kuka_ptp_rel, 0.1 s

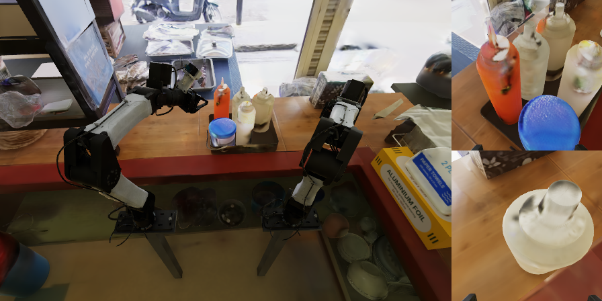R joints -33 78 61 -25 -1 -1, 336 -475 197, 63 -38 -68, -52 -85 0, 76. L joints -18 75 67 -24 28 16, 351 66 278, 57 -67 -48, -76 -65 0, 62. Camera -342 -4 796, 65 -3 -76, -3 -100 1

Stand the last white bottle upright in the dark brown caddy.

R: PTP_REL {A1 0.00, A2 0.10, A3 -0.04, A4 -0.19, A5 -0.06, A6 -0.03}
R: GRIP(76.4)
L: GRIP(62.2)
